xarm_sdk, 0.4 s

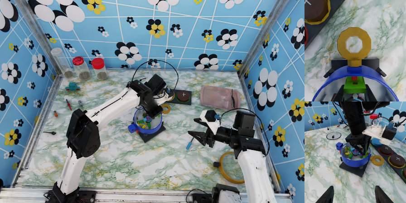R 247 -196 214, 44 83 -34, 88 -47 0, 58. L 372 -42 114, 20 -26 -94, -81 -58 -1, 27. Camera -93 -31 884, 56 1 -83, 2 -100 1
right.set_servo_cartesian([247.1, -195.6, 213.7, -179.6, -70.3, 61.7])
right.set_gripper_position(536)
left.set_servo_cartesian([372.2, -42.0, 114.1, -179.2, -19.2, -54.8])
left.set_gripper_position(249)

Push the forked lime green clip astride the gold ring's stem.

right.set_servo_cartesian([246.9, -195.4, 214.0, -179.6, -70.3, 61.7])
right.set_gripper_position(528)
left.set_servo_cartesian([372.3, -42.9, 100.9, -179.6, -19.1, -55.1])
left.set_gripper_position(0)
